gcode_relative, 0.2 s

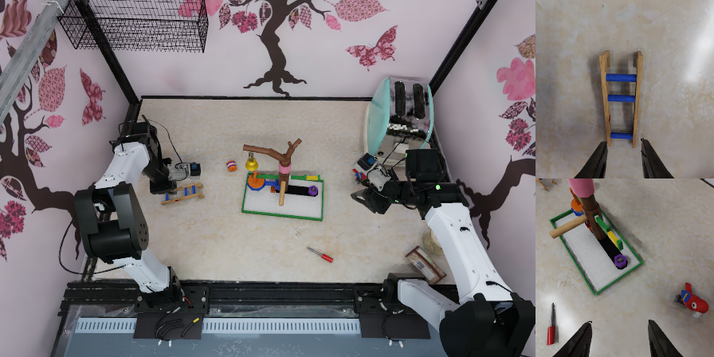R 258 -213 180, 43 52 -74, 76 -65 -1, 51. L 317 333 80, 8 -13 -99, -98 -20 -5, 31. Camera -120 42 918, 49 0 -87, 0 -100 0

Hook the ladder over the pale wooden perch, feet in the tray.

T1 G91 G1 X0.0 Y0.0 Z0.0 A0.0 B0.0 C0.0 S51.6
T2 G91 G1 X-0.5 Y1.4 Z-6.3 A-0.1 B0.0 C-0.4 S30.5
